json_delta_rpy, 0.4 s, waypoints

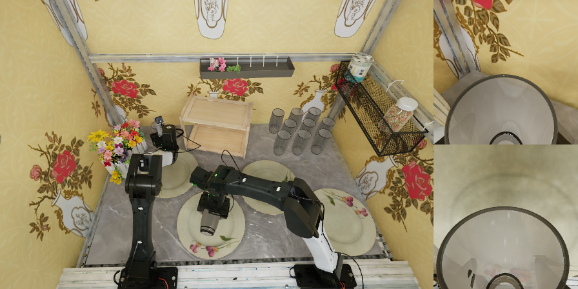R 203 85 69, -11 17 -98, -25 -96 -14, 66. L 628 348 95, 83 50 -25, 50 -86 -5, 66. Camera -125 61 887, 64 0 -77, -2 -100 -1

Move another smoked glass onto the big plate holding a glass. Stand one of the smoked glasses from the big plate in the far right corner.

{"right": {"position": {"x": 1.8, "y": 1.6, "z": 8.2}, "rotation": {"roll": 1.7, "pitch": 0.2, "yaw": -0.2}, "grip": 0.28}, "left": {"position": {"x": 1.1, "y": 0.1, "z": 22.4}, "rotation": {"roll": -0.3, "pitch": -3.3, "yaw": 0.3}, "grip": 0.28}}
